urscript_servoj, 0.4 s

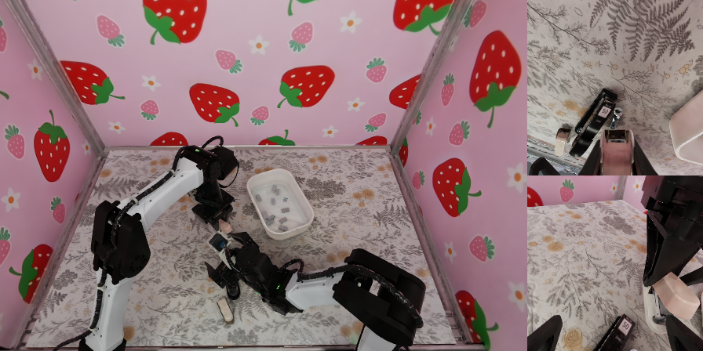R joints 60 96 36 38 12 -7, 256 55 117, 65 67 -37, 75 -63 19, 95. L joints -33 127 117 -84 8 -77, 337 64 120, -12 -10 -99, 71 -71 -1, 27. Camera -121 -59 885, 64 0 -77, -1 -100 0
servoj([1.0387, 1.6732, 0.6256, 0.6637, 0.2175, -0.1191]) # right
rq_move(0) # right
servoj([-0.5705, 2.2088, 2.0485, -1.4592, 0.1435, -1.3468]) # left
rq_move(183) # left

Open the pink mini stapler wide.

servoj([1.0383, 1.6773, 0.6196, 0.6682, 0.2216, -0.1177]) # right
rq_move(211) # left
